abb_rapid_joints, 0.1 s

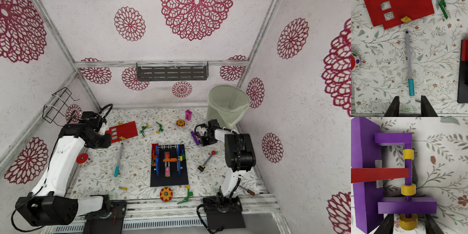R joints -1 108 60 -26 -10 -13, 384 -278 18, 30 17 -94, 27 -96 -9, 40. L joints 0 76 79 -75 1 -1, 268 301 234, 31 -1 -95, 0 -100 1, 25. Camera -116 -46 884, 65 -3 -76, -4 -100 0
T_ROB_R: MoveAbsJ [-0.6,107.9,60.3,-25.9,-10.4,-13.2], vmax, fine, tool0;
T_ROB_R: g_MoveTo 40.0;
T_ROB_L: MoveAbsJ [-0.3,76.1,79.2,-75.5,0.9,-0.6], vmax, fine, tool0;
T_ROB_L: g_MoveTo 25.3;

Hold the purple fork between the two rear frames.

T_ROB_R: MoveAbsJ [-0.6,107.9,60.3,-25.8,-10.3,-13.2], vmax, fine, tool0;
T_ROB_R: g_MoveTo 0.0;
